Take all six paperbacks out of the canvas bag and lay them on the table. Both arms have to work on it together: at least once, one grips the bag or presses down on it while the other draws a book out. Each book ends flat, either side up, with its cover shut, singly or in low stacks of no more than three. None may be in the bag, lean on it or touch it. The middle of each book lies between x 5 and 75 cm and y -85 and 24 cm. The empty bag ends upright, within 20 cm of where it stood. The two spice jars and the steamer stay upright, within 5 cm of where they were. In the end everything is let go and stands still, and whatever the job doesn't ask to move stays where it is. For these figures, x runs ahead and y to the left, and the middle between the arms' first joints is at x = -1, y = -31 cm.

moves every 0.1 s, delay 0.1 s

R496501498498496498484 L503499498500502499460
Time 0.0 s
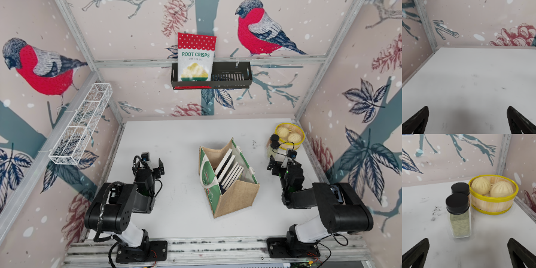C550 R600698376516526595598504482094 L435697374481525595598507517093

R492502497496493496484 L507498496499503499460
R486499494494488492491 L510496494499505498460
R482496492493483490500 L513493493500506497480
R479490490493479488500 L517493493500508497490
R477489489492477486500 L520496492499509497500
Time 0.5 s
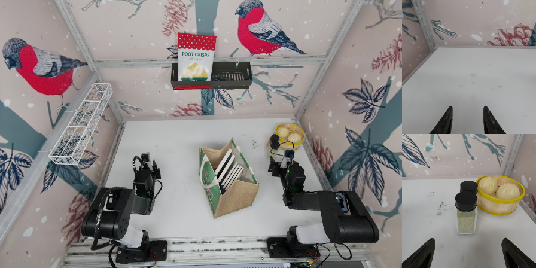C550 R597696374508529595600497493079 L437695372485525595599506514035

R475485490493475485500 L521496490498511496500
R474481491494474485500 L522495489498511496500
R474478492495474485500 L524494488497512495500
R473477490495474485500 L526496488497513495500
R473477489495474484500 L526499487496513495500
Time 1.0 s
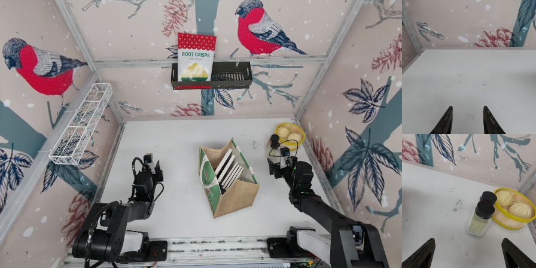C550 R589687371487533594596480520079 L444692369497525597600501503035

R474477488495474484500 L525501486495513496500
R475477487495474484500 L526500486495513496500
R475477487495474485500 L526498486495513495500
R475477486495473485500 L526499486495513495500
R475476485496473485500 L525499486495513495500
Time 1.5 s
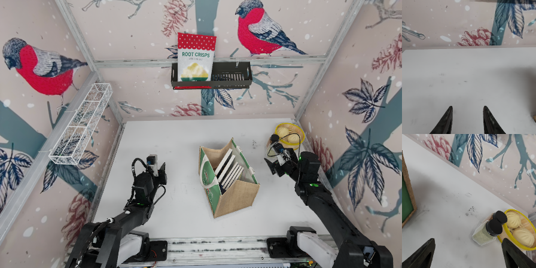C550 R581676368468541586580464547079 L453689364513528595599496488035

R475477483496473485500 L526498486496513496500
R475479483496474485500 L526496486497513496500
R474482482495474485500 L526494487497513495500
R473482482495473485500 L525493487497513495500
R472483481495473485500 L525492488497513495500
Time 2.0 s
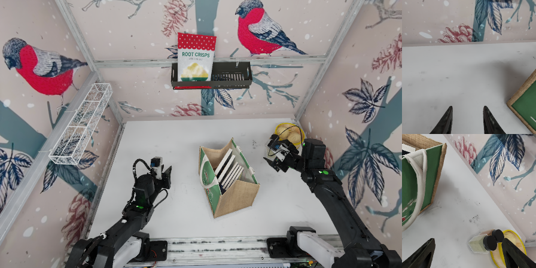C550 R574665365454550573555451568079 L461688359528530591596491474035

R473483481495473485500 L526489488498513495500
R473484480495474485500 L527487489499513495500
R474485479495474485500 L527483490499513494500
R475487479495474485500 L526481490500513494500
R476488479494475485500 L526480490500512494500
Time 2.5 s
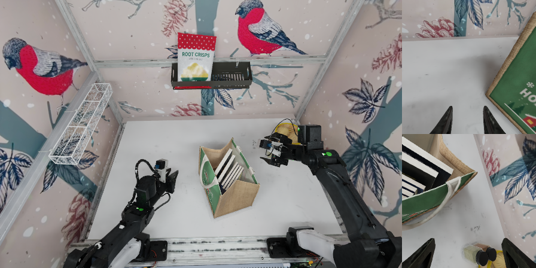C550 R564657362445562556521445581079 L470687354542532585591484460035

R476491480494476484500 L526481489500513494500
R477492479495476484500 L526482489500513494500
R478495479495476483500 L525481489500513494500
R479497480495477483500 L526480488500513494500
R479499480495477483500 L526478489501512494500
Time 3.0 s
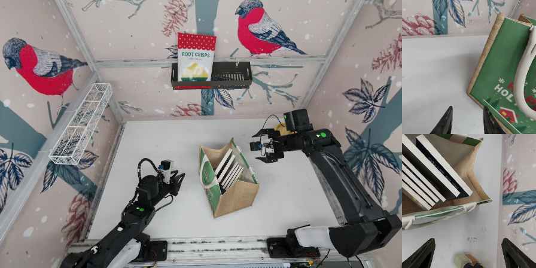C550 R554651359444574537485447583079 L479685350556532576583478449035

R479502479495477483500 L525478489501512494500
R479504479496477483500 L523480490501511494500
R479506479496477483500 L521480491501511494500
R479509478496477483500 L520481491501510495500
R481511479496479484500 L518481493501509495500
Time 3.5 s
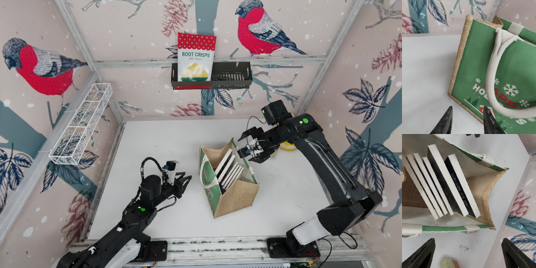C550 R542650354450584520452454574079 L486682345567530568574473439035

R489510482496484487500 L514483495501507496500
R492509483496487489500 L511485496501506496500
R494507485497489491500 L511486497502505497500
R492507485497489492500 L511486497502505497500
R494506487497491493500 L510485498502504497500
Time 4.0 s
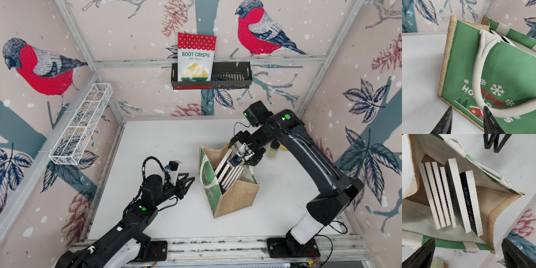C550 R535653350459591510433462564079 L490681343572529563569470434035

R495505489497493495500 L508483499503504497500
R496504490497494496500 L508483500503504497500
R495503490497494496500 L508484500503504497500
R494503491497494496500 L508484499503503497500
R494503491497494496500 L508484499503503497500
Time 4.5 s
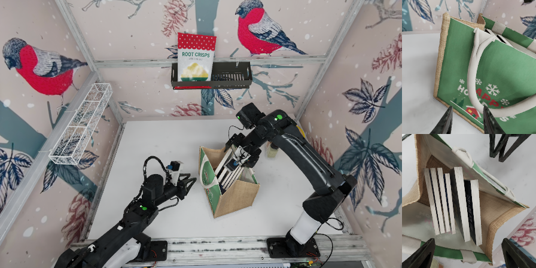C550 R532655348462592507426466558079 L491681342574529561568469433035

R497503492497496497500 L506484500503503497500
R500502492497497497500 L505483502504502497500
R502501493497498498500 L504483502504502497500
R502501493497498498500 L504484502504502497500
R501501493497498498500 L504484502504501497500
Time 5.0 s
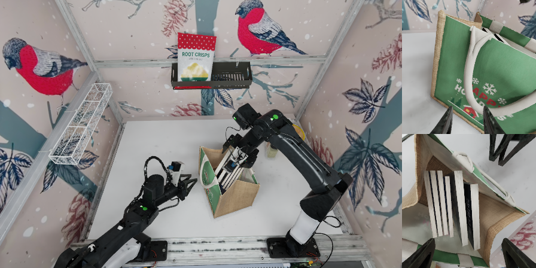C550 R530656348463593505424467556079 L492681342575529559566469432035

R501501493497498498500 L503486502503501498500
R501500494 L502489502503501498500
R501500496 L501494501
R501500497 L501498500
hold
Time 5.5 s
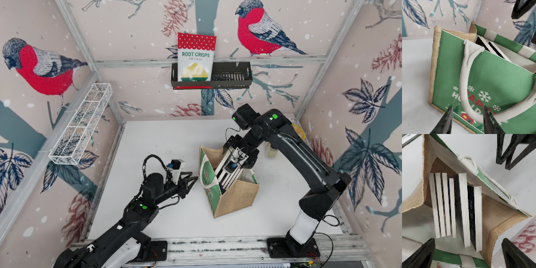C550 R531656346465594503423469556079 L494676342577525559564469430035

hold
L499502500
L499502500
L499502500
L499502500
L500502499
L500502499
L500502499
L499502500
R494511502498500498500 L505508507499499501495
R489522504496500495500 L510514515499499501495
R484534506494500491500 L517514521
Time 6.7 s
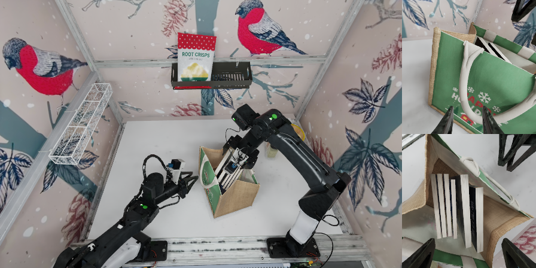C550 R530657346466594502422471555079 L494677343577526559564469430032

R483542508492501488500 L521509524
R491538508494502488500 L520495522505498497500
R498531507496503490500 L517481522509497495500
R503520505498504492500 L509484516507496496495
R505517503497503492500 L504487510505497497495
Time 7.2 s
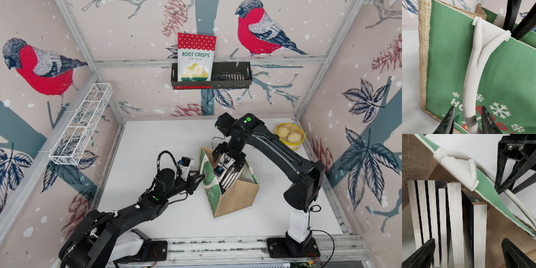C550 R524670348476597492418485555079 L501685349577530557564467430029

R505518502497503492500 L501489507504497498492
R505518501497502493500 L501491506503498499492
R507512499498502494500 L501492505503498499492
R508509498498502495500 L501492505503498499492
R510509496498502494500 L500494505502498500493
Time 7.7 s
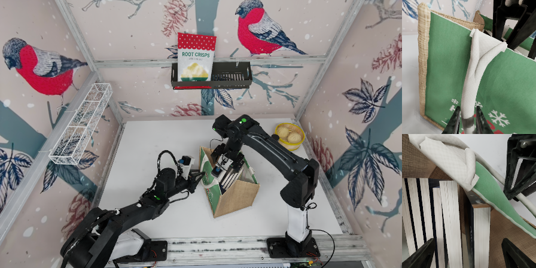C550 R524674348480597490418489556079 L502684350577527558564468430017

R513509494498502494500 L499495505502498500493
R516509492497502494500 L500495505503499500495
R518509490497502494500 L499495504503499500495
R515505493498502496500 L499495504503499501506
R513501494499502497500 L500495503503499501500
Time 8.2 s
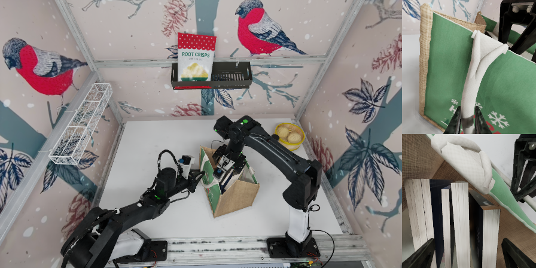C550 R525674347481598490418490556079 L502683350577527558564466431015

R510496497500502498500 L500495502503499501500
R507492499501502500500 L499496502504499500500
R501492503 L499496502504500500500
R497492506502502501500 L499496501503500500500
R495494507 L500496500503500500500
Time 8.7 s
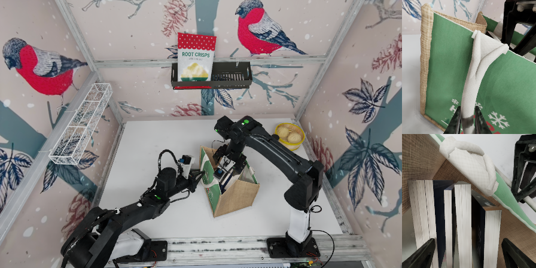C550 R525673347480598491418488556079 L502683350576528559565467432015

R498504504 L500496500503500500500
R501509502497502497500 L500496500
R502511500497502496500 L500496500
R502512500497502495500 L500496500
R503510499497502496500 L500496500
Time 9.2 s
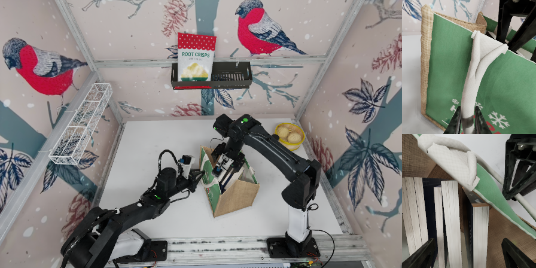C550 R524673349480598492418488556079 L502683351576528559565468431015

R503511499497502495500 L500496500
R504511499497502495500 L501496500
R504511499497502495500 L501497500
R504510499497502495500 L500497500
R504510499497502495500 L500497500
R504510499497502495500 L500497500
R504510499498502495500 L501497500
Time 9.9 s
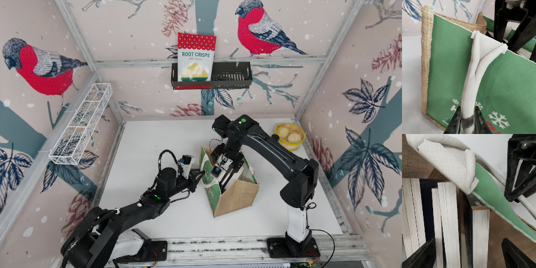C550 R524674349481598491418489556079 L502683351576528559565468431015

R504510499498502496500 L501497500
R504510499498501496500 L501497500
R503509499498501496500 L500497500
R503509500498500497500 L501497500
R502509500498500497500 L501497499
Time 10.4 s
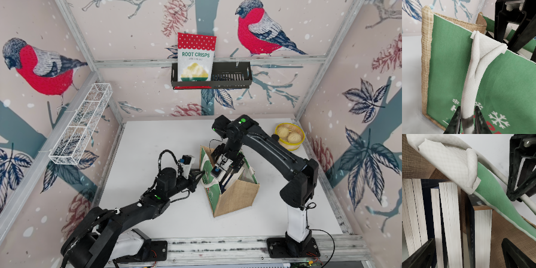C550 R524675348482598490419491558079 L502683351576528559565469431015

R501508501 L501497499
R500508502 L500497500
R499508502 L500497500
R498507503 L500498500
R498507503 L501498499
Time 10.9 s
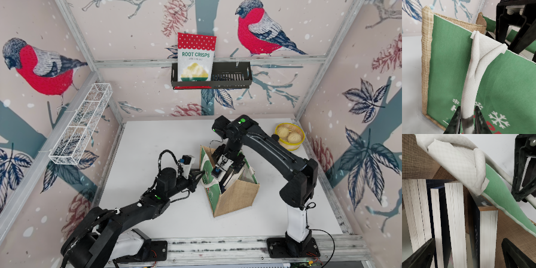C550 R525675348484598489419493558079 L502683351576528559566469431015

R498507503 L501498499
R498507503 L501498500
R498507503 L500498500
R498507503 L501498500
R497506504 L501498499
R496505504 L501498499
R495503505 L501498500
R495502505 L501498500
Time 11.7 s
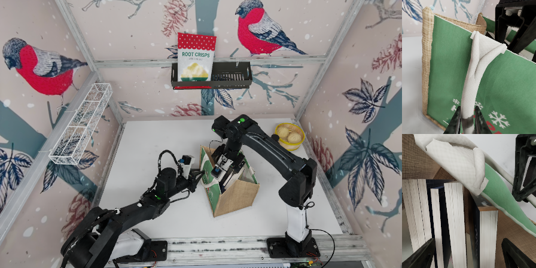C550 R525675348485598488419494558079 L502683351575527560566469431015

R496499504 L500498500
R497496504
R498494502
R500492501502499502500
R500492501503499502500
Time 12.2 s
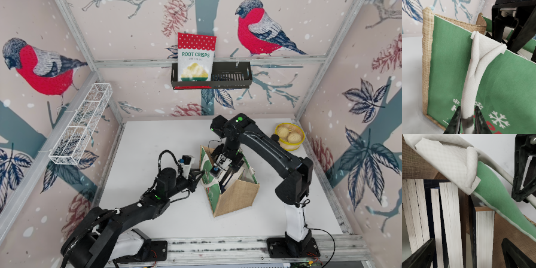C550 R525675348486598487419496558079 L502683351575527560566469431015

R500492501502499502500
R500492501502499502500
R500492501502499502500
R500492501502499502500
R500492501502499502500
R500493500502499502500
R501494500
R501494499 L501503499
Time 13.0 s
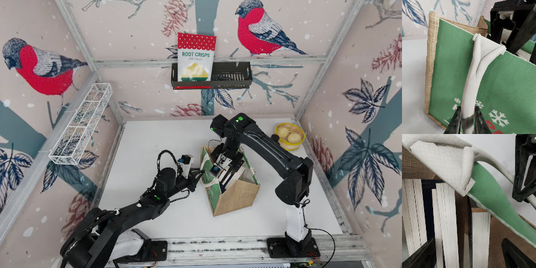C550 R524675349486598488419496558079 L502682351575526561566470431015

R501495499 L501504499
R501495499 L502505498
R501495499 L502505498
R501495499 L502505498
R501495499 L501504498
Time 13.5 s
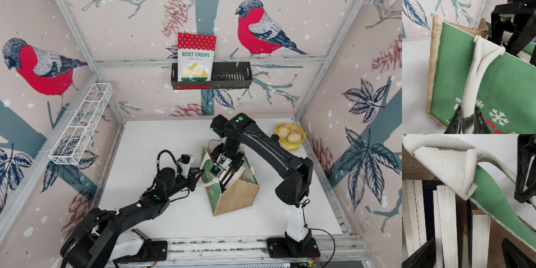C550 R524675349486598488418495558079 L501682352575525561566470431014

R501495499 L501504498
R501496499 L501504498
R501497499 L501504498
R501498499 L501504498
L501504498
L501504498
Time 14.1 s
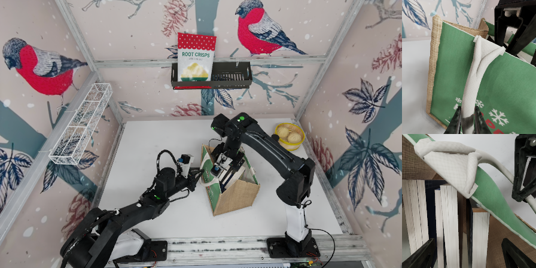C550 R524673349484598489418494558079 L501682352575525561566470431014

L501504499
L501504499
L501503499
L501503499
L501503499
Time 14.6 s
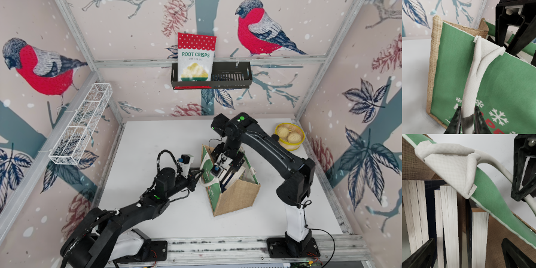C550 R524673349484598489418493558079 L502682351575526561566469432014

L501502499
R504500498501500502500 L501502499
R508499497503500505500 L501502499
R507499498503499504500 L500502500
R501499504504500505500 L500502500
R494507510503500503500 L500502500
R493517509500500500500 L500502500
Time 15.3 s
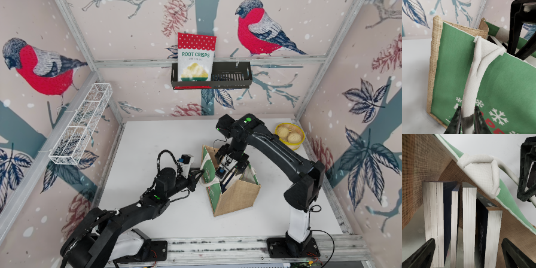C550 R528671346483598489418492557079 L502682351575526561566469431014

R494521509499500498500 L500502500
R494524509499500497500 L500502500
R493527510498500496500 L500502500
R493529510498500495500 L500502500
R493528511498500495500 L500502500
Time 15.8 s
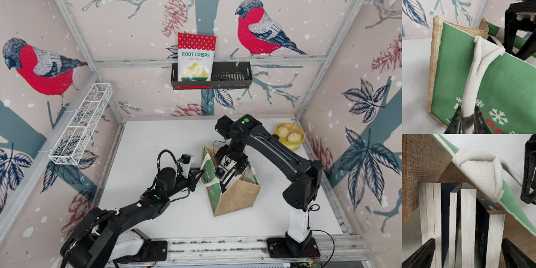C550 R528674346484598487418494557079 L502682351575526561566469431014

R494525511499500496500 L500502499
R498524508500500496460 L499502499
R502524505500500496460 L499502499
R501524505500500497460 L499502499
R500524506500500497460 L499502499
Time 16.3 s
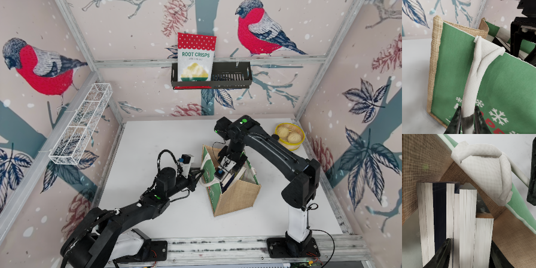C550 R528675345486598486418496557032 L502682351575526561566469431014

R498523508500500497468 L500502499
R499523507499500496473 L499502500
R499523507499500496473 L499502500
R499523507499500496473
R500517507501498496490 L500502499
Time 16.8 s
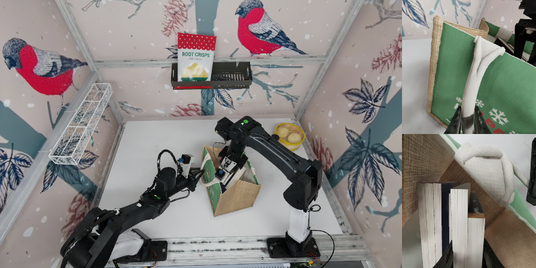C550 R528675345485598487418495557028 L502682351575526561566469431014

R502512507503497497490
R504502506506495498490 L499502500
R505492506510494499490
R507476503515494502490
R508460500519495504490
R511441492524497507490
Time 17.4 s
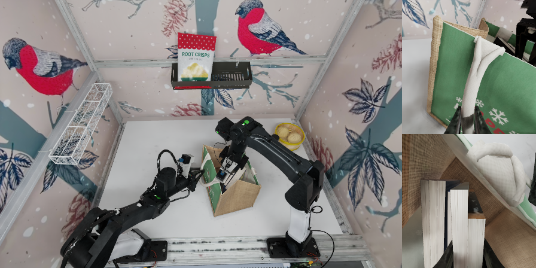C550 R529674345486598490416494554028 L502682351576526560565469431014

R511426486528499511490 L499503500
R516418477530499513490 L497504502
R520417472531500514490 L496504503499497501500
R523421478530501514490 L496504503499497501500
R523426487529502514490 L496505503499497501500
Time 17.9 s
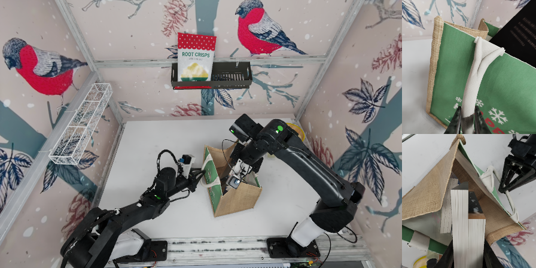C550 R534650336474595517416469545027 L503681350578525558563469429014

R519431500526504514490 L496505503499497501500
R514432512526506515490 L496504503499497501500
R506434518525505516490 L497503502
R501433522526505518490 L498503500
R499446519522504516490 L498502500
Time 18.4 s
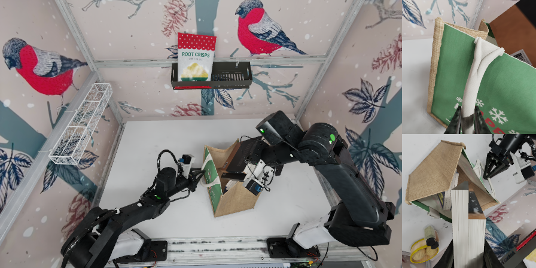C550 R541632331464587535421452538027 L503682351577525559564469430014

R498460517517504512490 L498502501
R497470515514503510490 L498503501
R496470515514503510490 L498502501
R495470515514503510490 L498502500
R495470515514503510490 L499502500
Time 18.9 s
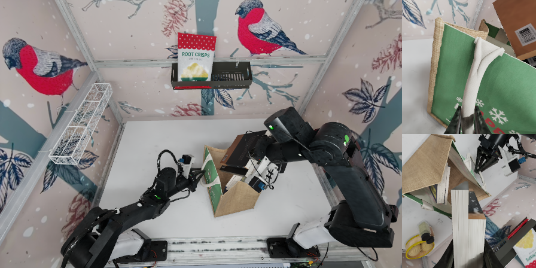C550 R542627332462583540423447536027 L503682351577525559564469430014

R495471514513503510490 L499502500
R494474513512502509490 L499502500
R492478512510501509490 L499502500
R490483512508501508490 L499502500
R488487511506500507490 L499502500
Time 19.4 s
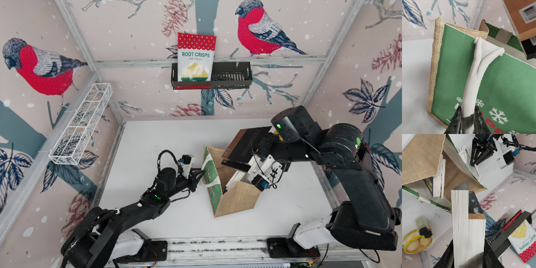C550 R544623333460579546425443534027 L503682351577525559564469430014

R488490510505500506490 L499502500
R490492508504500504490 L499502500
R493495505502500503490 L499502500
R495498503 L499502500
R497500501 L499502500
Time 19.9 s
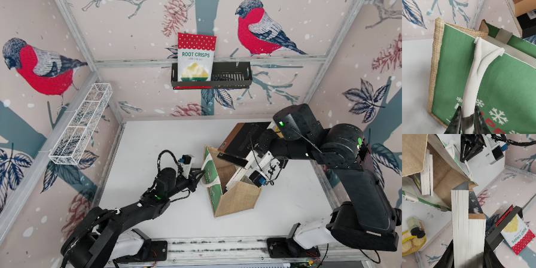C550 R542620335456575550428437531027 L503682351577525559564469430014

R498501501 L499502500
R498502500
R498501500 L499502500
L499502500
L499502500
hold
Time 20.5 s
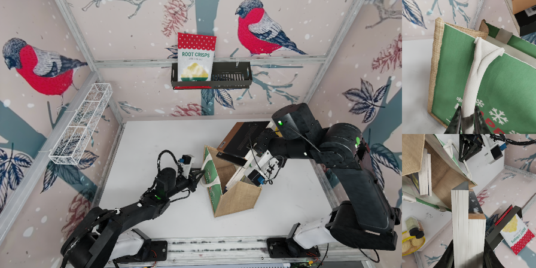C550 R541620336456575550429437531027 L503682351576525559564469430014

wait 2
R500499503500498503490
R499496507500497506490
R501494516499496511490
R501492521500495514490 L500502499
R505493528500495516490 L501502499
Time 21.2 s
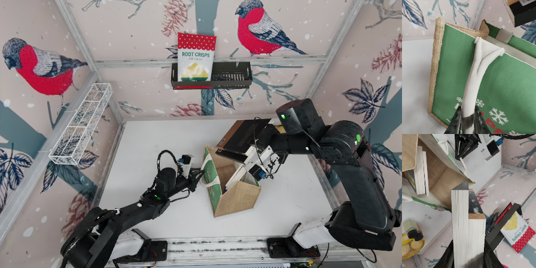C550 R543619340453573550433434534027 L502682351576525560565469430014

R506492530500495518490
R504491526501494518490
R503494526501494517490
R501498527501494516490
R503501530500494516490
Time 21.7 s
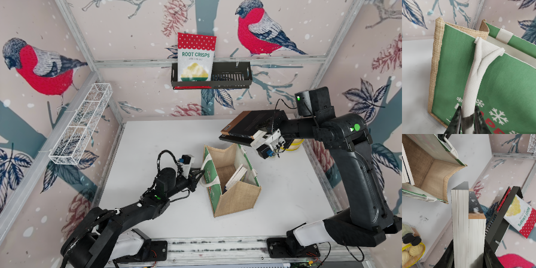C550 R551619355446566552447425539027 L502682351576525560565469430014

R499501523500494513490
R499505525500494512490
R499508525500495512490
R502511528499495514490
R501508522500495511490
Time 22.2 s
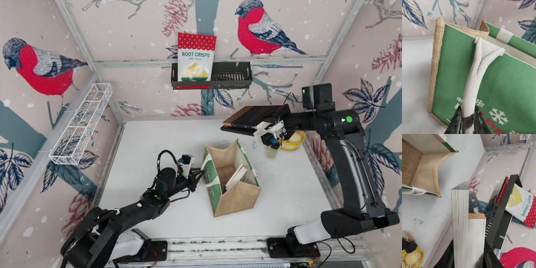C550 R557623367441560554458420543027 L502682351576525560565469430014

R501510524500495511490
R500511524501495511490
R502514527500495513490
R500511520500495511490
R500513521501495510490
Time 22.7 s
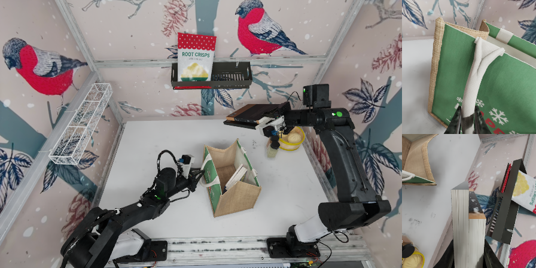C550 R563630379440557556465418546027 L502682351576525560565469430014

R498514521502495511490
R499517525503495512490
R498513520502495511490
R498515520504495510490
R497517520506494510490
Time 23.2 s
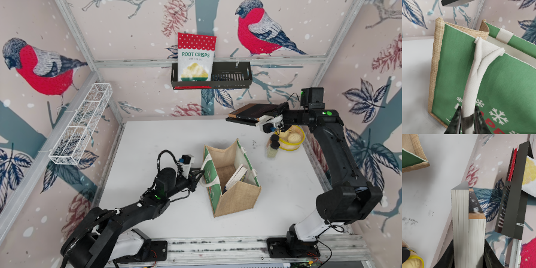C550 R567639390439554558470417547027 L502682351576525560565469430014

R496520522507493510490
R495514516506493509490
R493517515507493508490
R492520511508492507490
R491526512510492507490
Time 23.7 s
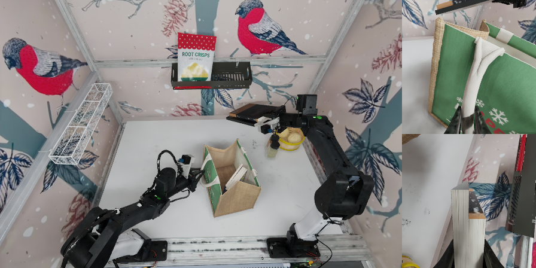C550 R569650399438549561474414543027 L502682351576525560565469430014

R491519509508492507490
R490522507508492506490
R488522505510492506490
R487527503511491506490
R487519501509491506490
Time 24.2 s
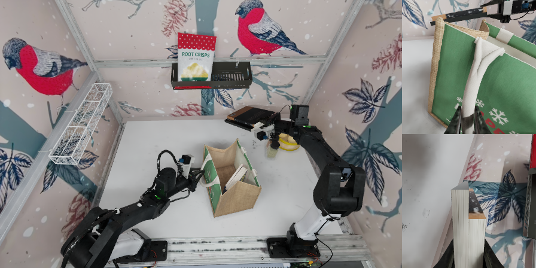C550 R569664404437545564474411537027 L502682351576525560565469430014

R485521499508491505490
R483521497509491505490
R482526496510491505490
R484519495508491505490
R481522492506491505490
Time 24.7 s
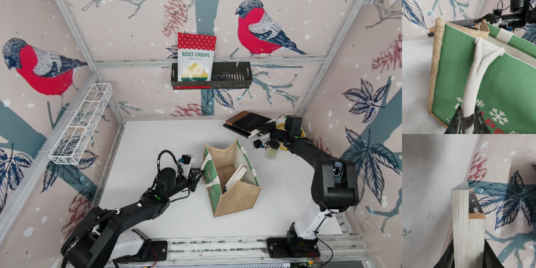C550 R568679406437541565474409532027 L502682351576525560565469430014

R479522490505491505490
R479518489505491504490
R479521487502491504490
R480523485500491504490
R484524487501492504490
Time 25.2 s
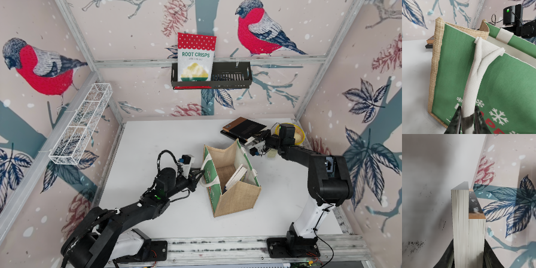C550 R565691404435541564474409531027 L502682351576525560565469430014

R486526489501493504490
R488524491502493504490
R488520491502493504490
R490518489503493504490
R492523485502493504490
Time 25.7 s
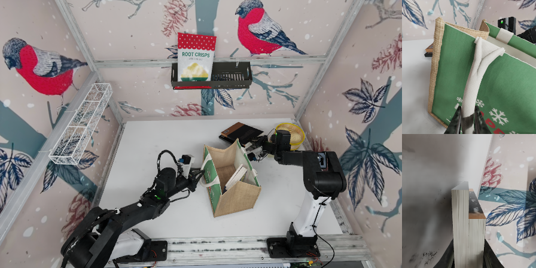C550 R564701404434540564474408531027 L502682351576525560565469430014

R493525483500493503490
R494528483497494503531
R494529482495494503531
R494532481493495502527
R495534479491495502500
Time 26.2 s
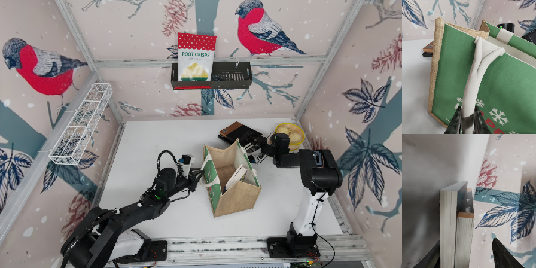C550 R563703405432533565474406522056 L502682351576525560565469430014

R495531479490495502500
R495531479490495503500
R495531479489496503500
R495534479489496503500
R495535478488496503500
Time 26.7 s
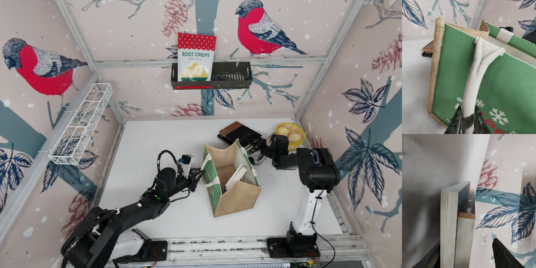C550 R564706405432532566474405519056 L502682351576525560565469430014

R495532478488496503500
R495529478488496503500
R495525479488496502500
R495525479488496502500
R495525479488496503500
